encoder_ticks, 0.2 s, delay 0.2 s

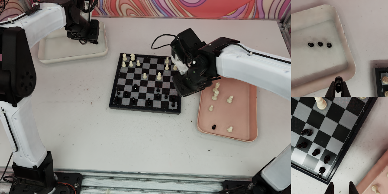R joints 38 95 69 -47 5 12, 293 -97 93, 28 11 -95, 42 -91 1, 19. L joints -8 113 91 -35 1 -2, 500 236 116, 52 -8 -85, -10 -99 3, 7. Camera -126 1 708, 53 4 -85, 5 -100 -1
2481,3131,2831,1515,2104,2180,19,1957,3339,3088,1644,2054,2020,7

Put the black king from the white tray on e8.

2381,2930,2627,1627,2068,2029,18,1870,3199,2927,1707,2018,1949,0
